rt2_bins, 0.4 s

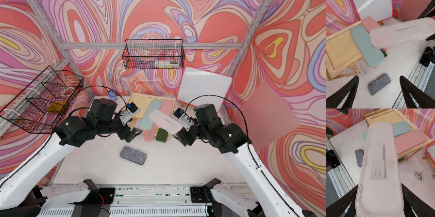R 226 -136 289, 43 53 -73, 77 -64 -1, 69. L 248 72 306, 45 -56 -70, -78 -63 1, 85. Camera -50 -59 795, 63 0 -77, -1 -100 0

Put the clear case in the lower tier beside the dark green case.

0 127 113 128 130 124 70 176 131 118 124 123 125 183 28
